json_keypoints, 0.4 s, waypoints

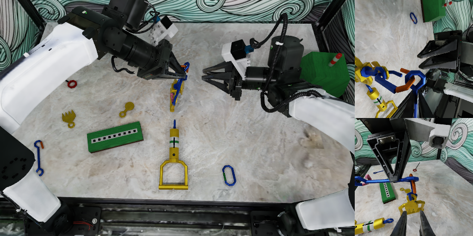R 353 -81 206, 18 97 -17, 98 -18 0, 16. L 336 -8 232, -2 -77 -63, -24 -61 75, 6. Camera -2 -18 698, 42 3 -91, 2 -100 -2
{"right": {"points": [331.7, -197.4, 226.8, 335.5, -77.9, 205.9, 371.0, -84.5, 205.7]}, "left": {"points": [337.8, 84.7, 308.3, 332.8, -15.9, 241.8, 339.0, -0.1, 222.4]}}

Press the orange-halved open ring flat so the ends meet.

{"right": {"points": [331.8, -196.9, 226.7, 336.0, -77.4, 206.7, 370.5, -83.7, 206.9]}, "left": {"points": [338.8, 84.8, 308.2, 333.4, -14.1, 239.7, 338.4, -1.9, 224.6]}}
